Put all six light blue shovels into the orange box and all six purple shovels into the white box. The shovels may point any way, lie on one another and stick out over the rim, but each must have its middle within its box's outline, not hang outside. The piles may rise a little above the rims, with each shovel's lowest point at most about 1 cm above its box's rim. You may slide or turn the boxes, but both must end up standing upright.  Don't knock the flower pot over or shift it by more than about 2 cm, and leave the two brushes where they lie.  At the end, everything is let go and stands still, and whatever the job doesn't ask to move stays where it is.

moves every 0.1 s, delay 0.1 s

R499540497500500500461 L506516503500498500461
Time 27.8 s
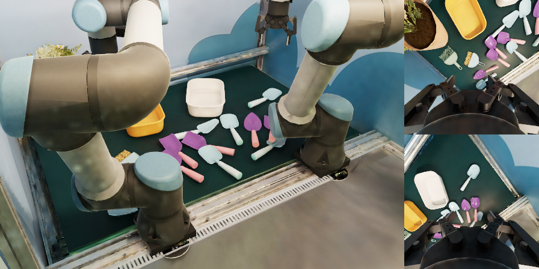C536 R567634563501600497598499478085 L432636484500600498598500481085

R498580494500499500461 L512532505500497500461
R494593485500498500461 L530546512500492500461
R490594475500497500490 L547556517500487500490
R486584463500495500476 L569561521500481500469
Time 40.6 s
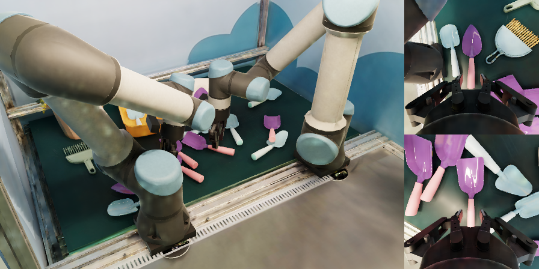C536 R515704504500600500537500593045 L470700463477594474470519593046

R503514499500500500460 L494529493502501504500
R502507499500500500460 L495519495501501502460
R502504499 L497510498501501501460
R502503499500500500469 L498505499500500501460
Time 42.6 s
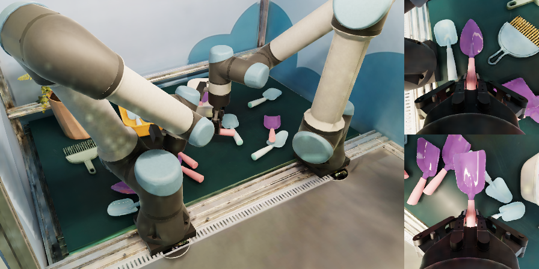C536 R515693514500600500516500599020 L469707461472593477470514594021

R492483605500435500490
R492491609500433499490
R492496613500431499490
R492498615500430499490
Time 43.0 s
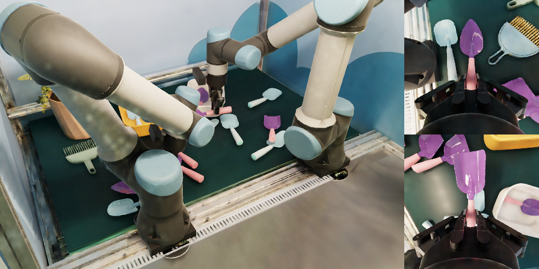C536 R513687537500600500466500594020 L469707461472593477470514594021

R492500617500429499490
R492500618500428499490
R492501618500428499490
R493503609500433499490
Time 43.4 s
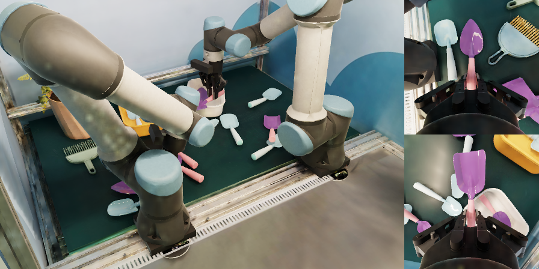C536 R511687559500600501426500567020 L469707461472593477470514594021

R494506600500439499490
R496515579500452499490
R497523560500463499490
R498534538500476500490
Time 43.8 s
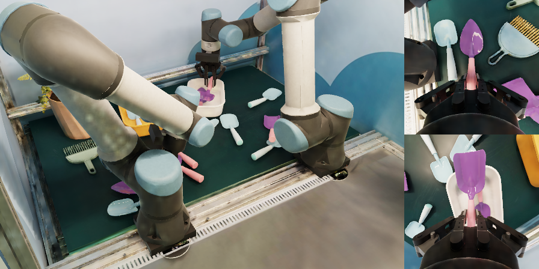C536 R508688586500600501401500516020 L469707461472593477470514594021

R499542523500486500490
R499544513500493500490
R500544507500497500490
R500538503 L502494501
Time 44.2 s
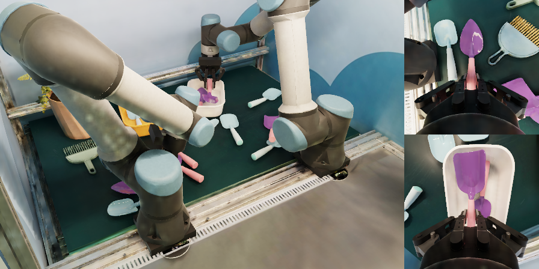C536 R508697593500600501400500501020 L469707461472593477470514594021

R501532501 L503488503
R501523500 L510469512500503500490
R501516499 L516452522501506500490
R501510499500499500518 L525440542502515500490
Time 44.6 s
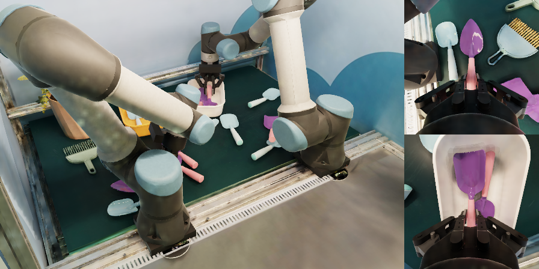C536 R508704594500600501400500500020 L470705462471593477470514594021

R501505499500499500518 L532433559503524500490
R501497499500499500518 L538442579505535500490
R501490499500500500518 L541453594506544500490
R501473499499500500520 L542469604507550500490
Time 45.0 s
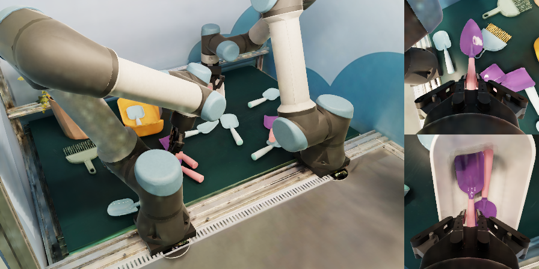C536 R508705594500600501400500500032 L476690475468593484487512598021

R501457499499500500508 L543482610508554499490
R510451499500504500508 L543490613508556498490
R519450498500508500508 L543495614508557497490
R540462495500517500500 L542497614507558497490
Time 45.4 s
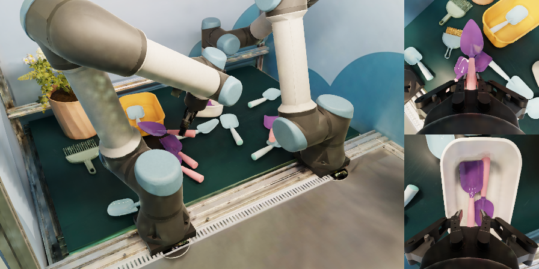C536 R509698594500600501400500500045 L486685500466594505530506595021

R557474493500525500500 L542498614507558496490
R579486490500534500500 L542499614507558495490
R594493487500541500500 L541499614506558495490
R604503485500545500500 L541499614506557494490
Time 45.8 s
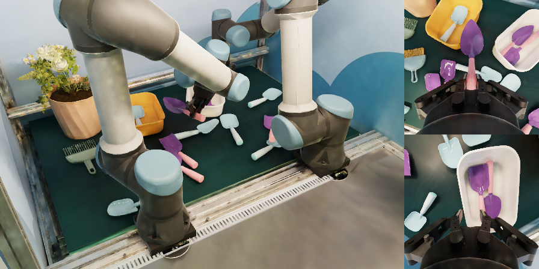C536 R521690593500600501402500519046 L496685527477594524571500570021

R610511484500548500500 L541499613505557493490
R603522485500545500500 L538501604504553493490
R595530486500542500500 L535504595503549493490
R575530488500533500500 L528511575503538495490
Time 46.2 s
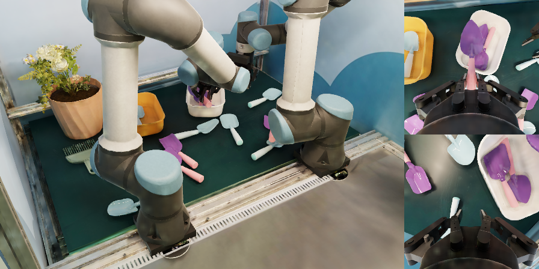C536 R543692590500600501413500550046 L504684550493594533593494536021

R557526490500525500500 L521518558502529496490
R537518493500516499500 L514526538502519497490
R522511496500509499500 L509533523501511498490
R512506498500505499500 L506535513501506499490
